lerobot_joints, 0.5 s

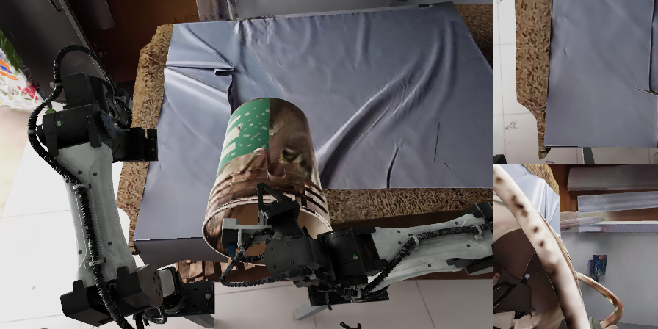R joints 93 53 50 -27 72 -59, 147 -2 323, 93 33 -15, 16 0 99, 13. L joints 14 77 98 -84 7 12, 274 276 312, 47 -1 -88, 0 -100 1, 94. Camera -117 46 853, 53 -4 -85, -7 -100 0
{"right_j1.pos": 93.3, "right_j2.pos": 52.8, "right_j3.pos": 50.3, "right_j4.pos": -26.5, "right_j5.pos": 71.7, "right_j6.pos": -59.0, "right_grip.pos": 14, "left_j1.pos": 13.8, "left_j2.pos": 76.7, "left_j3.pos": 97.9, "left_j4.pos": -83.9, "left_j5.pos": 6.8, "left_j6.pos": 12.0, "left_grip.pos": 100}

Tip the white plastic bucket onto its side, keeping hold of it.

{"right_j1.pos": 92.3, "right_j2.pos": 52.7, "right_j3.pos": 49.6, "right_j4.pos": -26.1, "right_j5.pos": 71.5, "right_j6.pos": -60.3, "right_grip.pos": 0, "left_j1.pos": 13.8, "left_j2.pos": 76.7, "left_j3.pos": 97.9, "left_j4.pos": -83.9, "left_j5.pos": 6.8, "left_j6.pos": 12.0, "left_grip.pos": 100}
